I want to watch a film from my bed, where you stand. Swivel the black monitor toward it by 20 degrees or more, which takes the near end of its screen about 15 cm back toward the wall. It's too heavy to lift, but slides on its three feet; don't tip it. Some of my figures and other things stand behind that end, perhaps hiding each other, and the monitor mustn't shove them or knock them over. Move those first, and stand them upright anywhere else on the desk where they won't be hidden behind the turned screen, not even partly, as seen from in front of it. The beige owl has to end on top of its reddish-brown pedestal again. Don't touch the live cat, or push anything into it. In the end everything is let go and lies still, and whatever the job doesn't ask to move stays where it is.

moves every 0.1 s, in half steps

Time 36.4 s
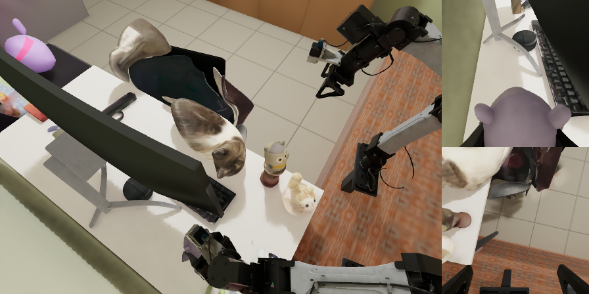C558 R576642395460591514535501594095 L486675282431553549561507579055

L648454513500502498490
L634450530500498504490
L608458578504502510490
L592470618506504514490
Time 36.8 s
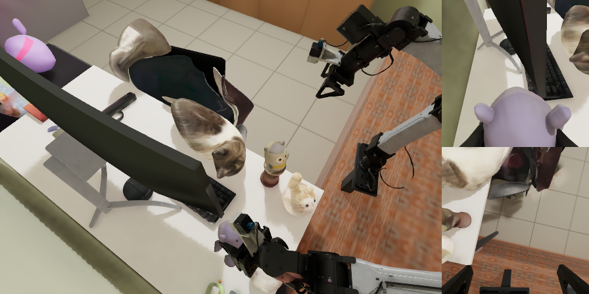C558 R576642395460591514535501594095 L505665286429549551563511577055

L576524630508508508490
L564564624508506504490
L544590590506500502490
L530596570504498500490
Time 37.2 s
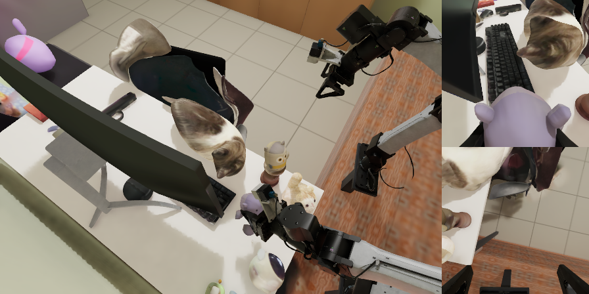C558 R576642395460591514535501594095 L521679310438550560573509568055

L512582540504494502490
L504564526504494504490
L498544510504492504490
L498534504502494504490
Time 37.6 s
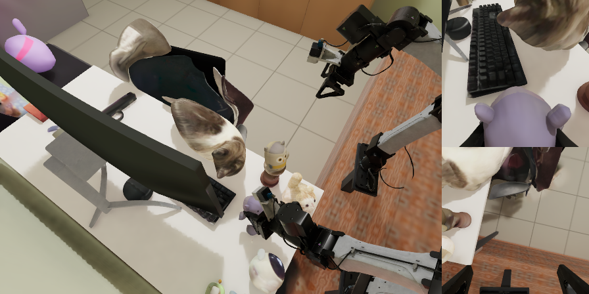C558 R576642395460591514535501594095 L523692313440554559573508568055

L496516502504494504490
L496504504504496504490
hold
hold
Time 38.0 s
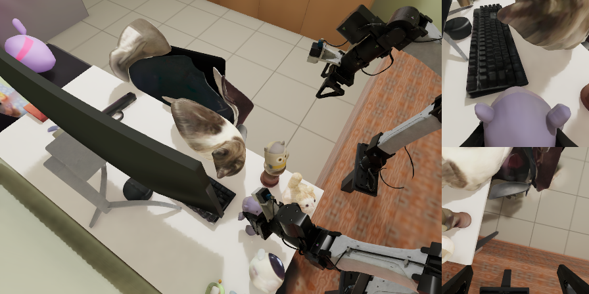C558 R576642395460591514535501594095 L523694313439552559573509568055

L502504500
L502504500
L502506500500496500532
L502504500500498500532
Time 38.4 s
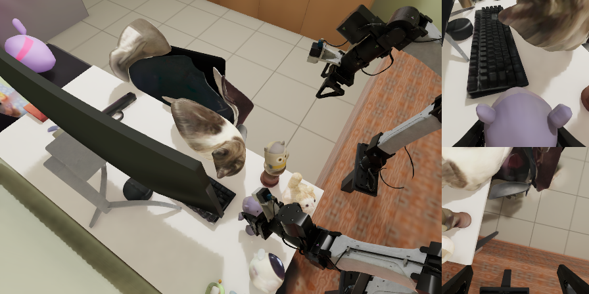C558 R576642395460591514535501594095 L523694313438552559572509569064

L502504500500498500522
L502506496
L502506498
L502506498
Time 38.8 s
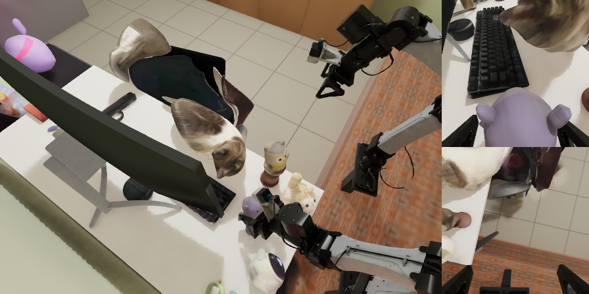C558 R576642395460591514535501594095 L523694313437551558571509570086

L502504500
L502504500
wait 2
L520510484492502490500
L538518468484502480500
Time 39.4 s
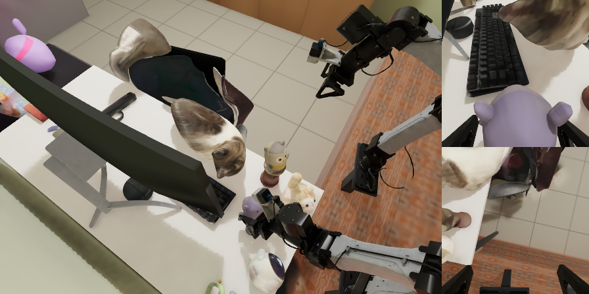C558 R576642395460591514535501594095 L524695313438553557571508570086

L532470452492492490500
L518416442504482504500
L488366450518468524500
L460346456528454536500
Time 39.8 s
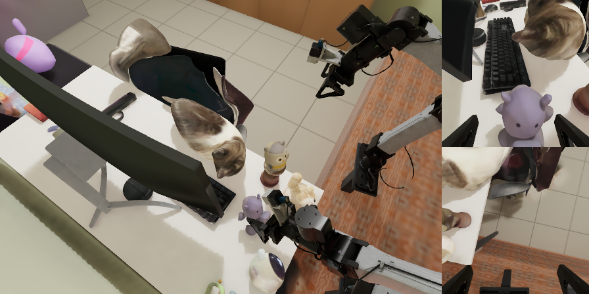C558 R576642395460591514535501594095 L526680307430546555565509575086

L434370472530446534500
L418384488532442534500
L414400504532446532493
L414410510530446532493
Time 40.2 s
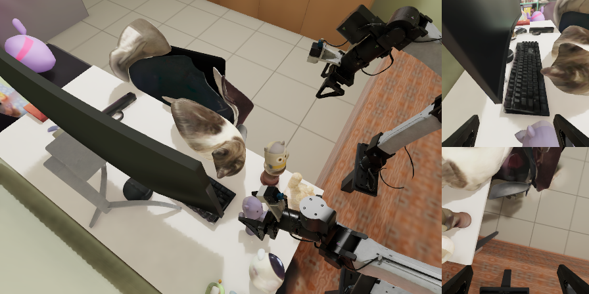C558 R576642395460591514535501594095 L516670307414532539544508589082

L404402518530454532486
L394390528530460532486
L390394520526468528486
L394408508522474524486
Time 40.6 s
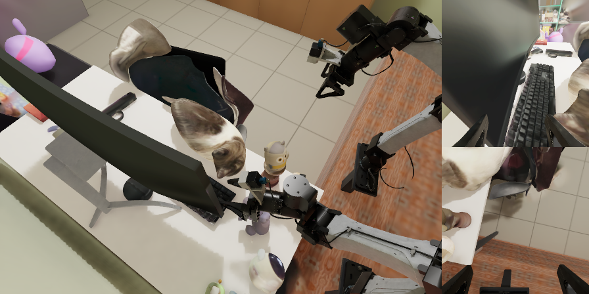C558 R576642395460591514535501594095 L501661314405518527528504596062

L416438490516482516486
L428462474510484510486
L456474476506490508486
L474474486504494506486
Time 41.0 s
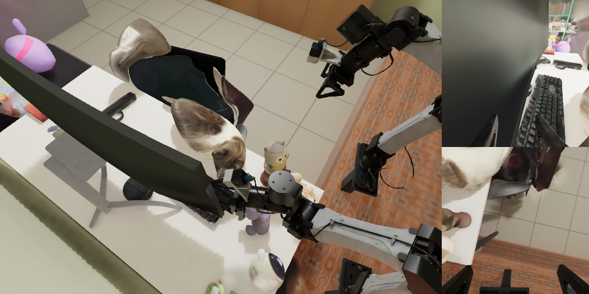C558 R576642395460591514535501594095 L492658313403514521522501598040

L482474488504496506486
L486474492504496506486
L488474494504498506486
L488474494504498506486
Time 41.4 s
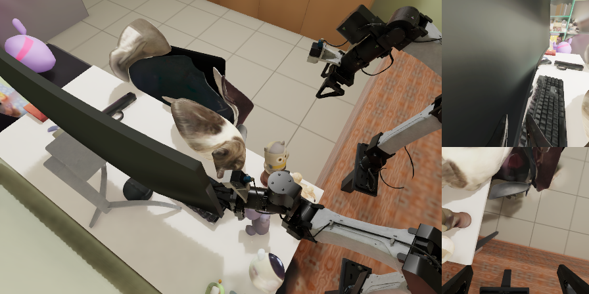C558 R576642395460591514535501594095 L491657312403513520521500598019

L488478494504498506487
L492486496502498504490
L498494500500500502493
L500502502498500500495
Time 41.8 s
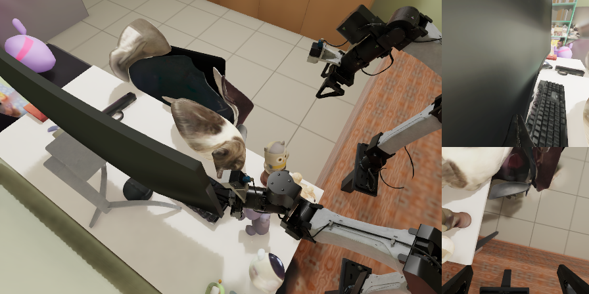C558 R576642395460591514535501594095 L490655311403511520520499598001

hold
hold
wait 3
L494500490
L486502482
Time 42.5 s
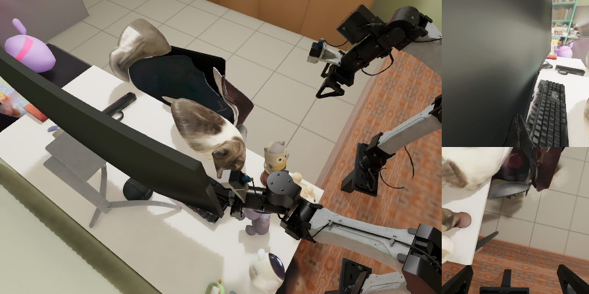C558 R576642395460591514535501594095 L489655311402511519519500598000

L480498466500494500500
L478496456502490502500
L480490448502484504500
L476484428502474504500
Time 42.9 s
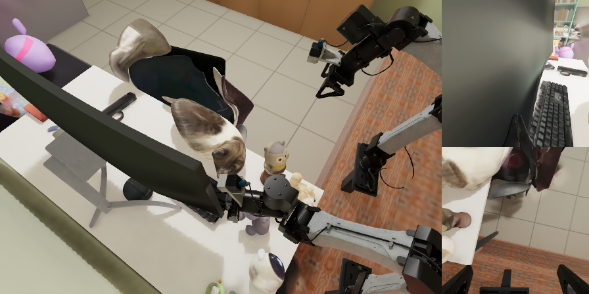C558 R576642395460591514535501594095 L488655309402510519519499598000

L472480404502462506500
L470476380502450508500
L468470362502442510500
L465466342504434510500
L465462328504430512500
L467458316504424512500
L467452300504420514500
L467448284504414514500
L467444274506412514500
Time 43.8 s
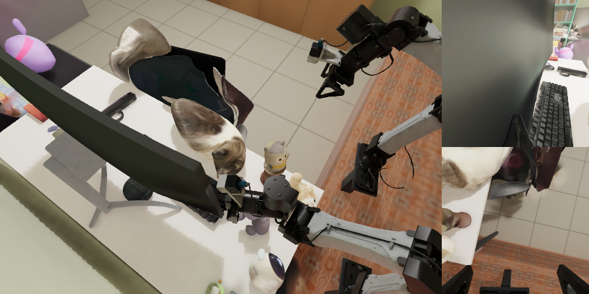C558 R576642395460591514535501594095 L487654308402510519519499598000

L469440262504408514500
L473444268504408514500
L479452278502412512500
L485458294502416510500
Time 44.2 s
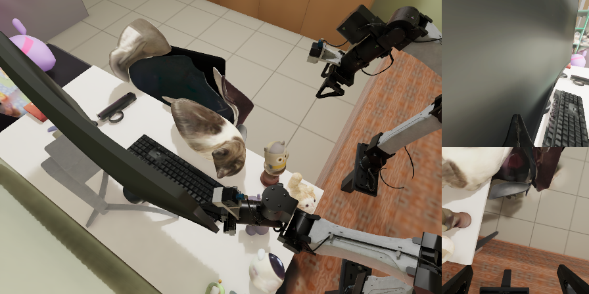C558 R576642395460591514535501594095 L484650297401506509509497600000

L491462312502424508500
L493464320502426506500
L495466322500428506500
L493464316500428506500
